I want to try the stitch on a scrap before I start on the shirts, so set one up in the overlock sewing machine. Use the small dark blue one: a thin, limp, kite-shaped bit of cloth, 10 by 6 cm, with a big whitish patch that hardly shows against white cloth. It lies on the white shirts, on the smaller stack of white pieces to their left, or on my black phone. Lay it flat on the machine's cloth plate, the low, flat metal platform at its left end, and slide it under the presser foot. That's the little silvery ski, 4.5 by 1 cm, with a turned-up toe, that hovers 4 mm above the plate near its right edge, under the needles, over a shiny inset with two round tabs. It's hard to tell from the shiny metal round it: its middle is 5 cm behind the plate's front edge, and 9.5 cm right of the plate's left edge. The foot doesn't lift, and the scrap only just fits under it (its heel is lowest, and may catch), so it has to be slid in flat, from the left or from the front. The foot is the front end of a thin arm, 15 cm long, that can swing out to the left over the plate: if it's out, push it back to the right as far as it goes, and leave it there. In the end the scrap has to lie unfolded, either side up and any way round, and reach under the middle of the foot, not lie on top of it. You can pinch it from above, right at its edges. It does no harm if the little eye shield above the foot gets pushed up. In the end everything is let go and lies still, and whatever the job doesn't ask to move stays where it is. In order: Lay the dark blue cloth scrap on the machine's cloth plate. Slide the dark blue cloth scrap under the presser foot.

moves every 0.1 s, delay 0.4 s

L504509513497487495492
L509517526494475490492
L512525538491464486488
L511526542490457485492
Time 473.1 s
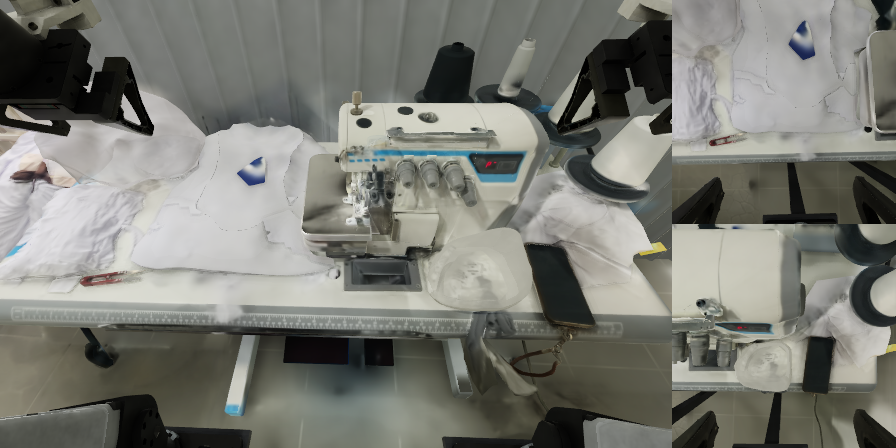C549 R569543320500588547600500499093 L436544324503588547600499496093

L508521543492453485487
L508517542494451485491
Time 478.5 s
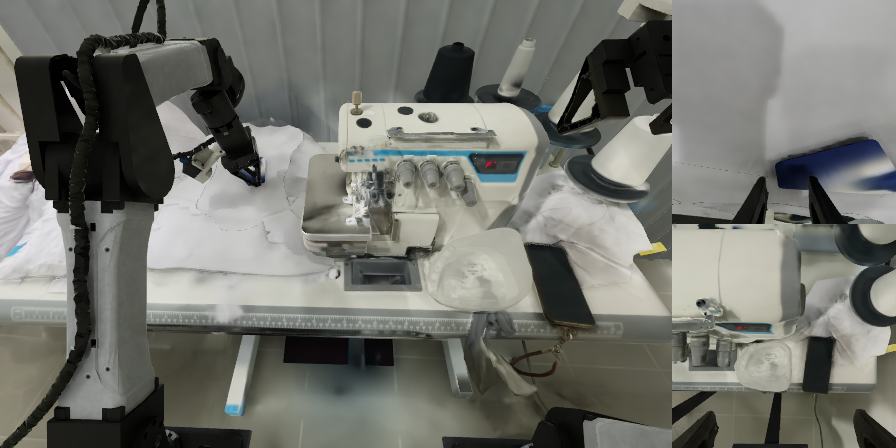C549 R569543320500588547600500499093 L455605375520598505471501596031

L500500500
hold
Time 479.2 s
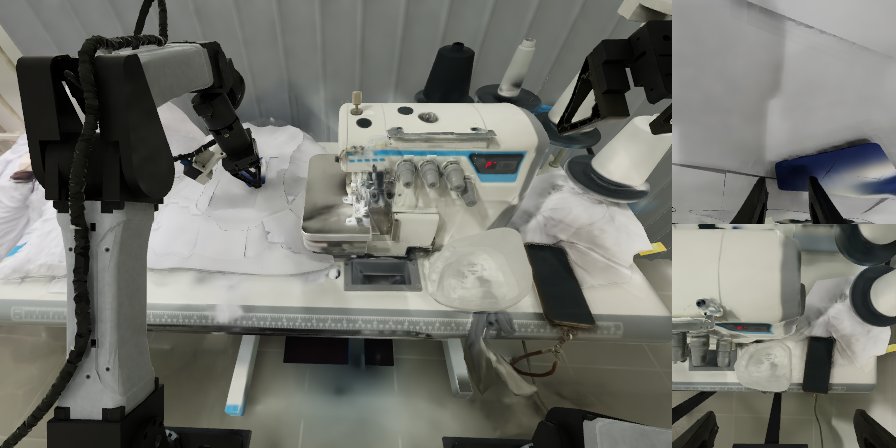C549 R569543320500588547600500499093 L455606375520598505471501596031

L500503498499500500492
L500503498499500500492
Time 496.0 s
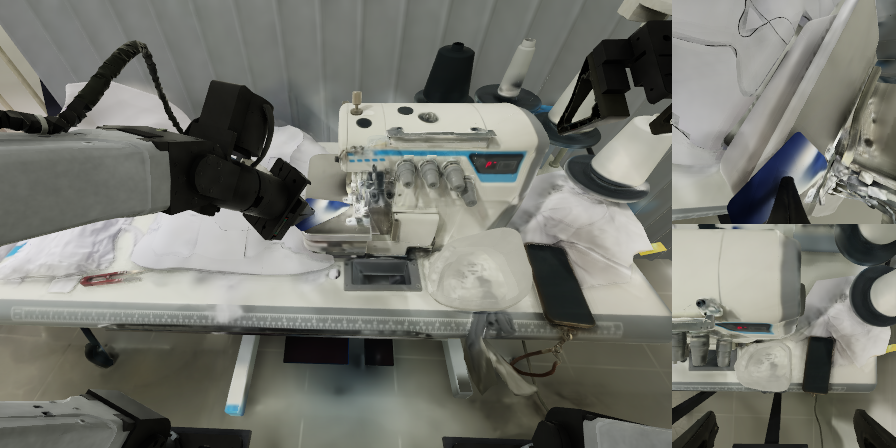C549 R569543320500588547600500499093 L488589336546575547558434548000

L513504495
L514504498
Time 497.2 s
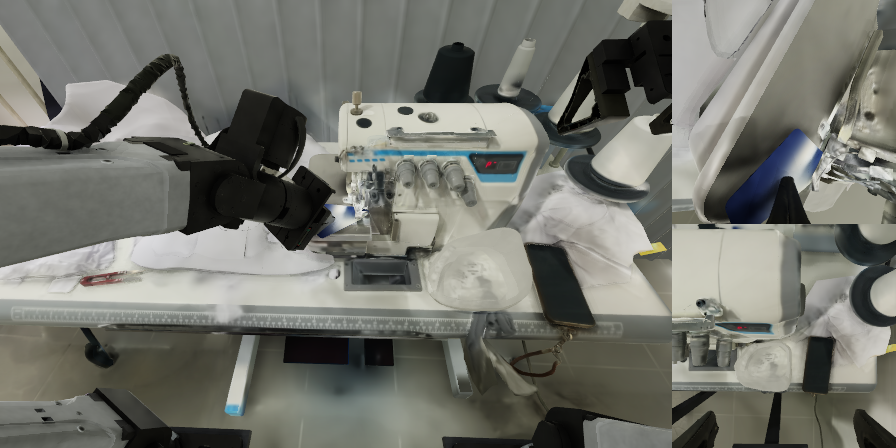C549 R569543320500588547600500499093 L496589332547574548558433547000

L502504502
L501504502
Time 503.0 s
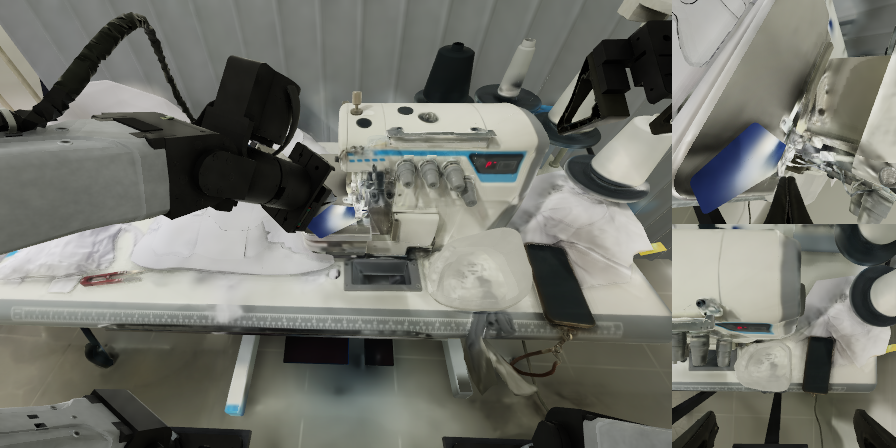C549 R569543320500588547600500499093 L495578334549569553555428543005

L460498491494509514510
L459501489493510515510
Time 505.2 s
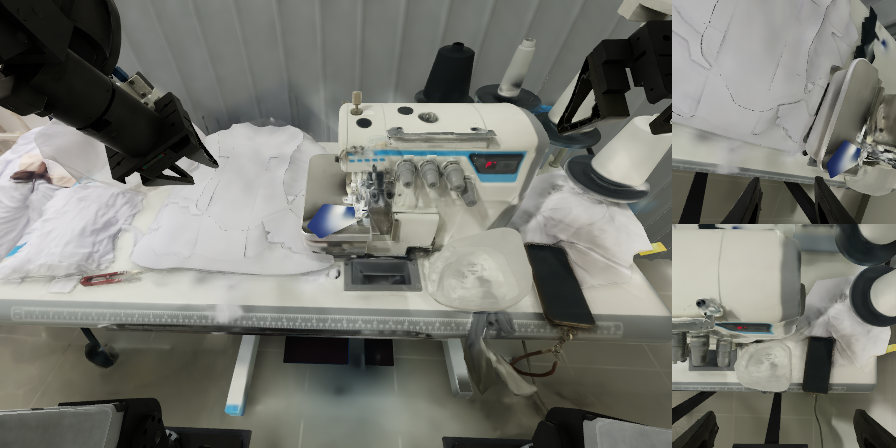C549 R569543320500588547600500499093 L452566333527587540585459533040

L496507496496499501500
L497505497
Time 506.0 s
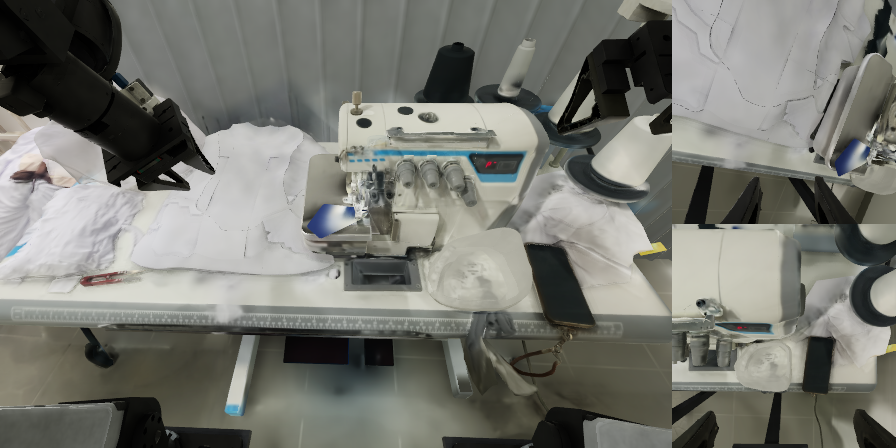C549 R569543320500588547600500499093 L450568332525590536585462535040

hold
hold
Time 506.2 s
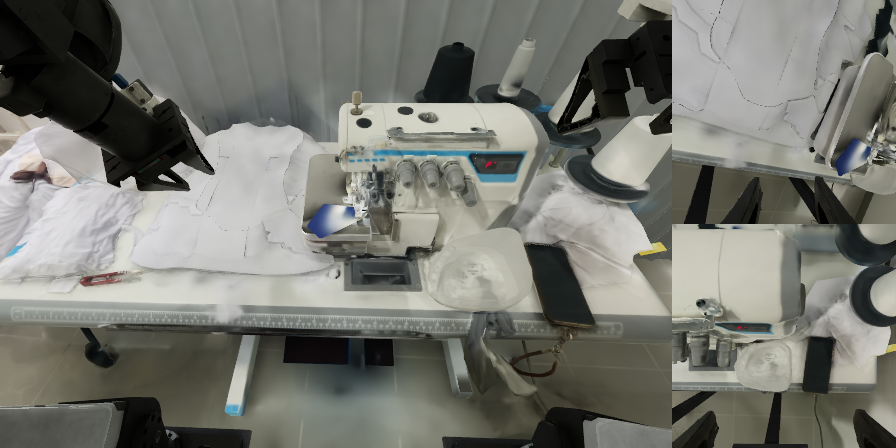C549 R569543320500588547600500499093 L450568332525590536585462535040

hold
hold
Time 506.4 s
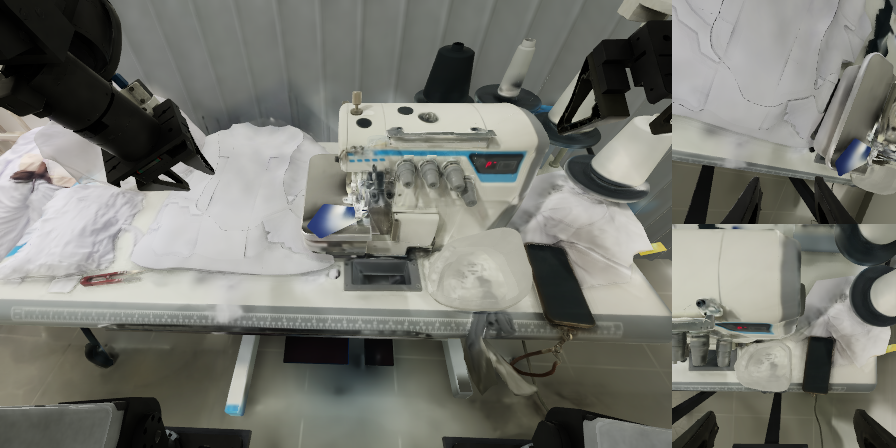C549 R569543320500588547600500499093 L450568332525590536585462535040

hold
hold
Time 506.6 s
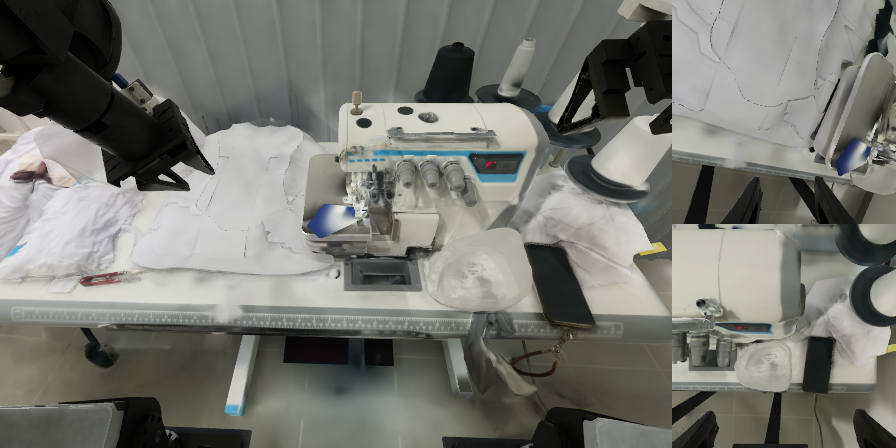C549 R569543320500588547600500499093 L450568332525590536585462535040

hold
hold
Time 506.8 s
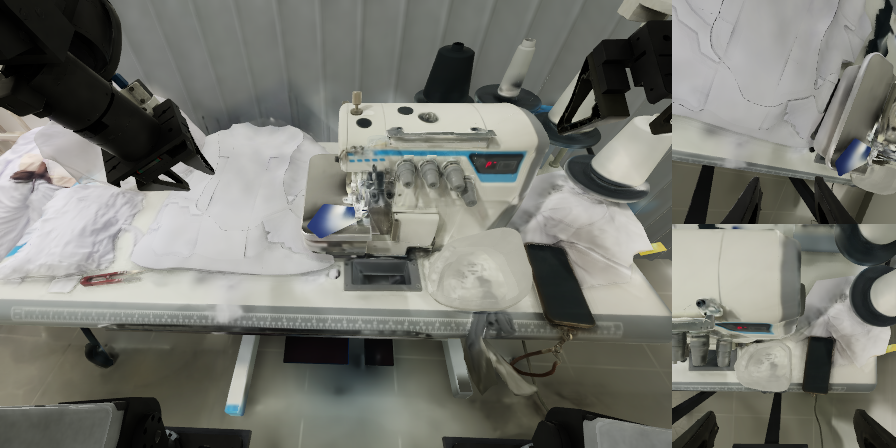C549 R569543320500588547600500499093 L450568332525590536585462535040

hold
hold
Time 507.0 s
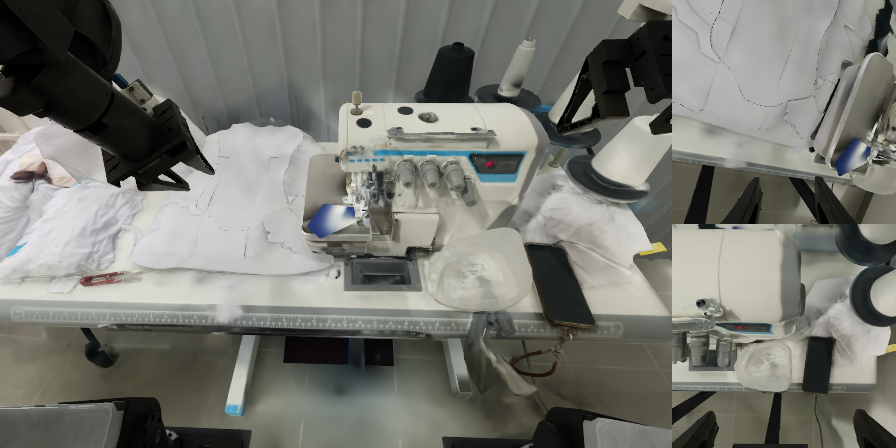C549 R569543320500588547600500499093 L450568332525590536585462535040

done
